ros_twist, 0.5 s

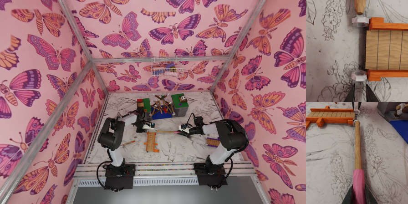R 258 -133 24, 12 86 -49, 99 -10 8, 17. L 282 143 19, -4 -34 -94, -100 10 1, 15. Camera -121 73 886, 64 0 -77, -2 -100 -1

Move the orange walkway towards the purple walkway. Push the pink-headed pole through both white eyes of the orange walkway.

right_twist: {linear: {x: 0.001, y: 0.000, z: 0.001}, angular: {x: 0.00, y: 0.00, z: 0.01}}
right_gripper: {position: 0.000}
left_twist: {linear: {x: -0.002, y: -0.001, z: -0.002}, angular: {x: 0.00, y: 0.00, z: 0.00}}
left_gripper: {position: 0.015}
